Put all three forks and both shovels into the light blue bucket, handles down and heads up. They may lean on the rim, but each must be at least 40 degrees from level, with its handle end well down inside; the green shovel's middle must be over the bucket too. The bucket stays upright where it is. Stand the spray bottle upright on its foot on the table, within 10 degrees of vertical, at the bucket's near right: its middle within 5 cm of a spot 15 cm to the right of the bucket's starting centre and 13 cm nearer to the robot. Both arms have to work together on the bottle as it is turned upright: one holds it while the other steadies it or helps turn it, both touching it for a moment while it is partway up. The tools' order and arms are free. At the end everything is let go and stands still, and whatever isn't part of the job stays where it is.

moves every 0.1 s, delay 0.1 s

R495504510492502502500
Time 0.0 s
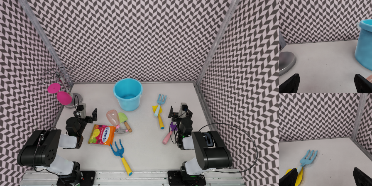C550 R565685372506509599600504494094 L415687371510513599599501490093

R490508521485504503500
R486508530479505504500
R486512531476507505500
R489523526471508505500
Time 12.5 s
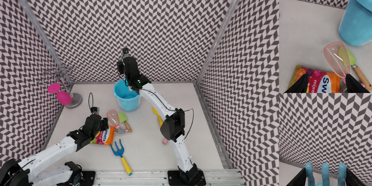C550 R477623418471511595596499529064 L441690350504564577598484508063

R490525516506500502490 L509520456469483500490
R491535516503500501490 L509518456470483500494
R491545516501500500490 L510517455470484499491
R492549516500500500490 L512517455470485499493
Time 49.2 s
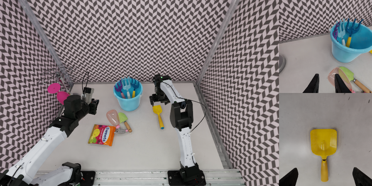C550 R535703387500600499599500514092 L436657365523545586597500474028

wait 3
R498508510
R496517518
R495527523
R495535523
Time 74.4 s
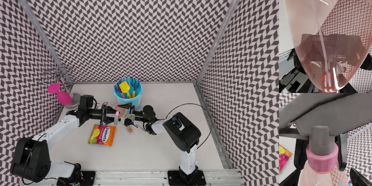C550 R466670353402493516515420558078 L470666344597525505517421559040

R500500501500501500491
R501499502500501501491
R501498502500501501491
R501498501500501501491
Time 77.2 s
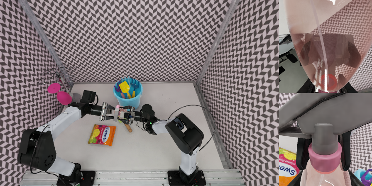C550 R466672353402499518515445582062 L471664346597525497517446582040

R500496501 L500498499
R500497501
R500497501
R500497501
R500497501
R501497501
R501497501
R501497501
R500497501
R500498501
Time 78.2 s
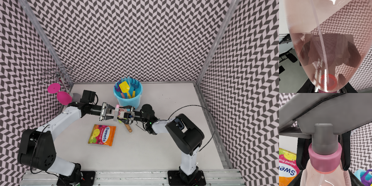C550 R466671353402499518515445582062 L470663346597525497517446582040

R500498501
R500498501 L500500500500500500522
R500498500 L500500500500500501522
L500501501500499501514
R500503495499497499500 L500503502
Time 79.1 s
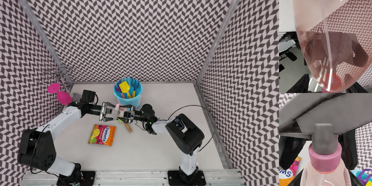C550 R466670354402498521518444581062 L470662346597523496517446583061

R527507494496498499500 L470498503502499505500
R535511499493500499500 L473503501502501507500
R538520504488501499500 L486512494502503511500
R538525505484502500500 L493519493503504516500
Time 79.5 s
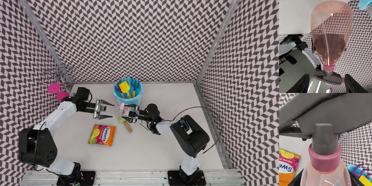C550 R476669355403497523521446581062 L462660348596528499517444581061

R537526507482502500500 L500524494506503521500
R537525507481502501500 L505526497508503524500
R537524508481502502500 L509528499509502526500
R537525508480502502500 L509526502511501527500
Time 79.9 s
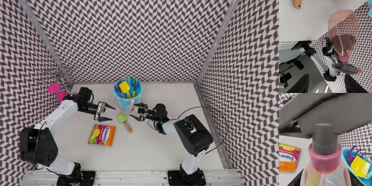C550 R487673360404499529526457586062 L463666346590544496530445578061

R536527508480501502500 L507524505513500528495
R536530507479501501500 L506523507514499528495
R535533507477501501500 L505522509515499528500
R535538507476501501500 L505521511515498528500
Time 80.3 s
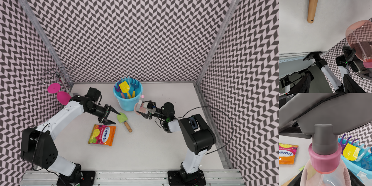C550 R499674366406499535533469589062 L468674343576565496547449572057

R534541507474501501500 L505520512515498528500
R534544507474501501500 L505520514515498528500
R529547509475501501500 L504522514515498528500
R524550511476500501500 L503526515514497529500
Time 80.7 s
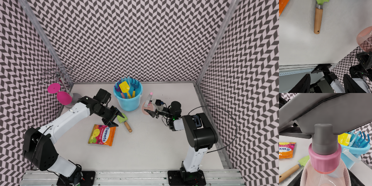C550 R511679371408502540539483590062 L473679342557582503562455564057

R514554512480499501500 L503528515513497529495
R507555512485498501500 L503527515513497529495
R501552506489498501500 L503526515514497529500
R499546501492497501500 L501525513514497529500
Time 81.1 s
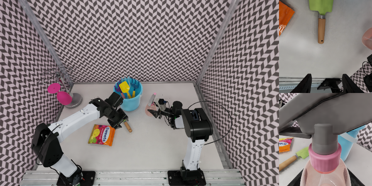C550 R516694377409508541541498591062 L478687342533594512575467558052

R500529497496498500500 L500525512514497530500
R500518496497498500500 L499524512514497530500
R500512495498498500500 L498521512513497529495
R500513495497498500500 L496518511512497526495
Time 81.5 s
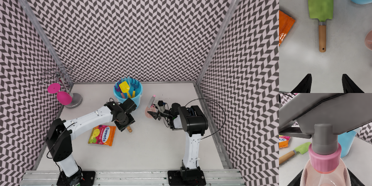C550 R516698378409508541541499591062 L483694343510597522582480554050

R500514495496498500500 L493515510511498524500
R500515495495498500500 L490510509509498518500
R500514495495498500500 L491508508508498516500
R500511496496498500500 L492508508507498515500
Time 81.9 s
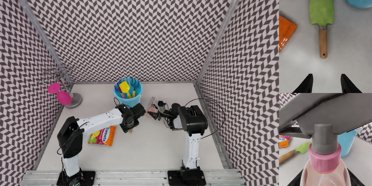C550 R516700377409509540540500592062 L484697344495596528584489553048

R501506497 L495509507507499516500
R501504498 L495511505507500517500
R501503499 L494511504507500517500
R500503499 L492508505506500515500
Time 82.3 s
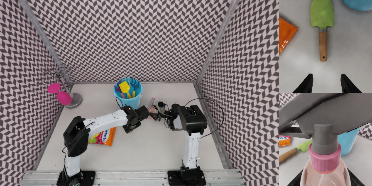C550 R516701377408509539539501592062 L486700344487594531585495553048

R500503500 L491505506505499511500
L490503506504499509500
L490502506504499508500
L491502505503500508500
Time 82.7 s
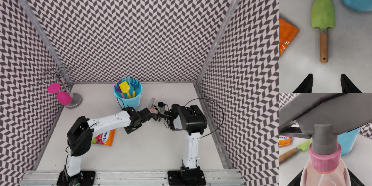C550 R516702377408509539539502592062 L486700344483593533585497553048

L492502505503500508500
L493502504502500506500
L495502502502500505500
L497501501
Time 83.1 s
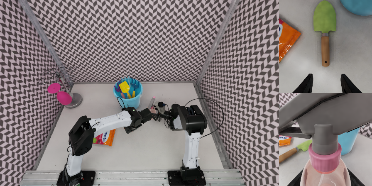C550 R516702377408509539539502592062 L484701345478591535585500553048

hold
hold
hold
hold
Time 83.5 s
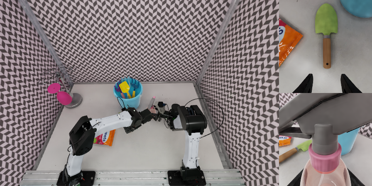C550 R516702377408509539539502592062 L483701346476590536585501553048

hold
R500500500501500500532 L497510506
R500500500501500500532 L494521513499499499500
R500500500500500500519 L491531518
L488539520
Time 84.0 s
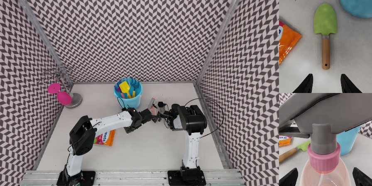C550 R516702377408510539539503592092 L483703347476590536584501554048

L490540518499500499500
L494538516
L498530514500501497500
L498525512500501497500
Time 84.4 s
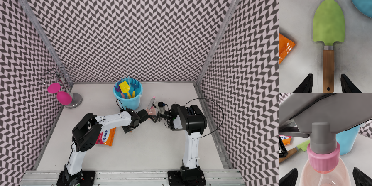C550 R516702377408510539539503592092 L479716352474590534583503556048

R511495495 L500516508500501497500
R523492490 L500510504
R532489484 L500507502
R533486479 L499506500
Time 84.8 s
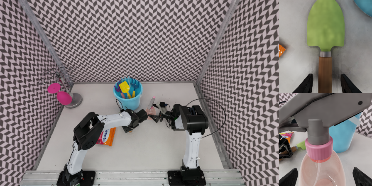C550 R523701376409510541541503591092 L479718354476590536583501556048

R530479477501499499500 L498506500499502499493
R528476475500499498500 L498506499499501500493
R517482480499498498500 L498505500499501499486
R513479481497500496500 L500502501499500499486
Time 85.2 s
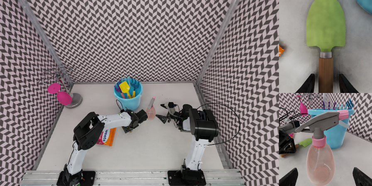C550 R534693372411509544544498590092 L479719354476590536584501555037

R512479479493501495500 L500502500499500499486
R516472477492503494500 L501500499499500499486
R518469477492505494500 L501500499499500500486
R517472479490505494500 L501500499500500500487
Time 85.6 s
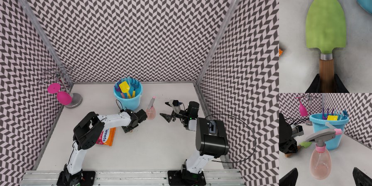C550 R539683369413514547546496588092 L478719354476590535584501555023

R516474480489506494500 L501500499500500500493
R512483484490505495500 L501500499499500500493
R506496486491503497500 L501500499499500500493
R500506490491501499500
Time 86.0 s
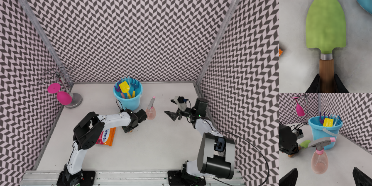C550 R544672365416520551551495586092 L478719354476590535584501555023

R499508493493501500500
R500503496496501500500
R500501497 L500491496
R500500497 L500481493500500500490
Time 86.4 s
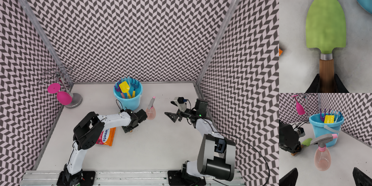C550 R544674363417523550552500586092 L478719354476591535584501555023

R500499498 L499468488503500502490
R500498498 L499458485506500503490
R500498499 L500452486508500502490
L500448492511499501490
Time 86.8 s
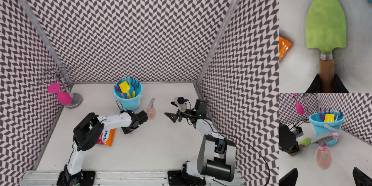C550 R544674363417524550552501585092 L479715348474591532585506553023

L496451497512498502490
L494457498512497502490
L494463499511498503490
L495466500510498502490
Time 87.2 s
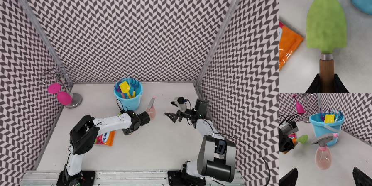C550 R544674363417524550552501585092 L479708346472589536584505553023

L496467502510498501490
L496467502510498500490
L496467502510499500490
L497467502510499500490
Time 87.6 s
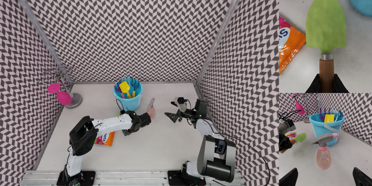C550 R544674363417524550552501585092 L479705344470588538584506554023

L497468503510499500490
L497471504509499499490
L496474505509499499490
L496476506508499499490
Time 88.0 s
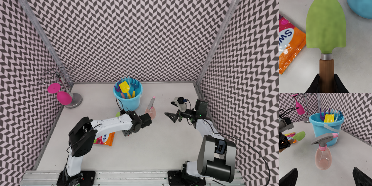C550 R544674363417524550552501585092 L479703343469587539584506554023

L497477506508499499490
L497477506508499499490
L498477506508499499490
L499480505507500498490
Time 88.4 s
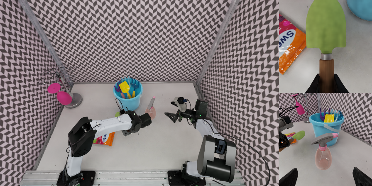C550 R544674363417524550552501585093 L478701344469586540584505555023

L499486504505500499490
L499495502
hold
L500504500
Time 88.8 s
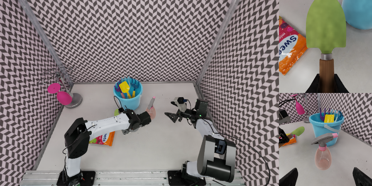C550 R544674363417524550552501585093 L478696345470584545584500555023

L501504499
L501504499
L501504499
L500504499
L500504500
L500504500
L500504500
L500503500
L501499498504507500490
L503493497508514500490
L503487496512520499490
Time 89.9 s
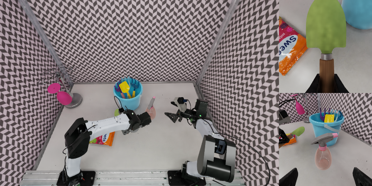C550 R544674363417524550552501585093 L478697344470583546585502553023

L507475499516523496490
L510468503519524494490
L512468505520524494490
L513472505519525495490
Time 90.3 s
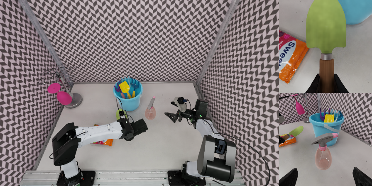C550 R544674363417524550552501585093 L478694340483577562595496530022

L513472505519525495490
R489491495494500502495 L513471505519524495490
R478482490488501505495 L515469505520524494490
R479482490487501505500 L515472505516518494490
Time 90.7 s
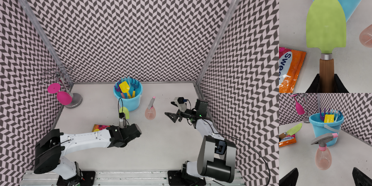C550 R543673362417524550552502585090 L478691339498569572599495508022

R474480489483501506494 L515472504516518494490
R473481490479503507494 L516471504516519493490
R478483493482503506500 L512475502514516494490
R476476492482504506494 L514471501515518493490
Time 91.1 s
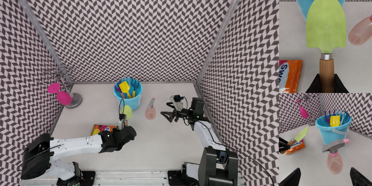C550 R534667357415527546551518584083 L478688338512560579599495488022

R475475492480504507494 L517470500515520492490
R477479493483503506500 L515474499512518492490
R476477492482504506493 L517471499513520491490
R475476491479505507493 L518469499514522490490
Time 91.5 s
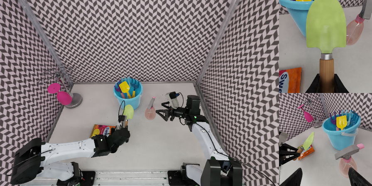C550 R527661354414528543551531580076 L479685337523553581597497474022

R478478493483504506500 L515472499513518491490
R479476493484504506494 L515470499513518491490
R481478493484505505494 L517468499513519490490
R478478493484504505500 L514469498513519490490
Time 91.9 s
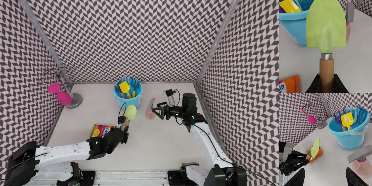C550 R520656351413530540550546573068 L481683336537547580591499459022

R485481495488503504500 L513471499511515490490
R488484497490504503494 L514471498511514490490
R490486498491503503494 L513472498510513490490
R488484496492502503500 L510473498510512490490
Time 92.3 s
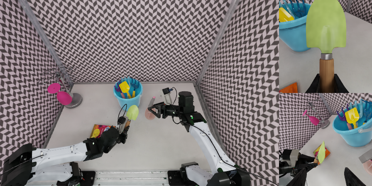C550 R515652349413532537549558565061 L482681336547542578585501447022

R489483497494502503500 L509472498509511490490
R490484498495502502500 L510472498509510490490
R491485498496502502500 L509472498509509490490
R491484498497502502500 L509473498509509490490
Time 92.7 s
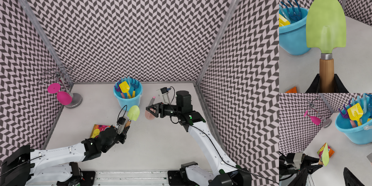C550 R512650348413533536549563560061 L483680335553539576581503442022

R491484498497502502500 L508474498508509490490
R493485498 L507474498508508490490
R495486500 L507474498507506490490
R497488501 L507475498507505490490
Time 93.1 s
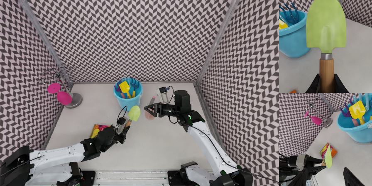C550 R511649347413533536548566557061 L483679335555538574579504439022

R497488501 L506475499506505490490
R497488500 L506476499506504490490
R497488500 L506477500506503491490
R497491500 L505482501505502493490
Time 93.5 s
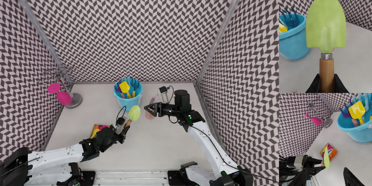C550 R510648347413533536549566557061 L484677335558534574578502437022

R499495500 L504489501503501495490
L502493501502501497490
L500497501
hold
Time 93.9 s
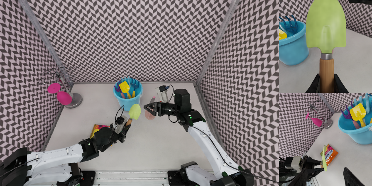C550 R510646347413532537549566558061 L485673335561529574577501436022

hold
hold
hold
R489503504
R479506508
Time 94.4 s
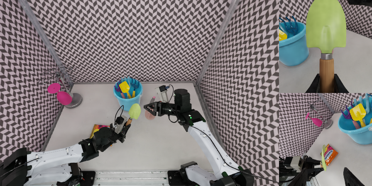C550 R509646347413533537549566557061 L485673335561528574577501436022

R472509512
R474511518
R480509518
R483506516502503501500
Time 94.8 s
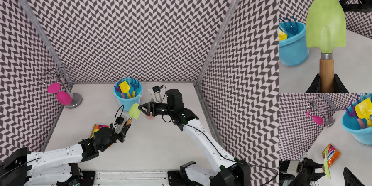C550 R501649348412534534548566557061 L485673335561528574577501436022

R486504514502502501500
R487504513
R489504512
R490501510
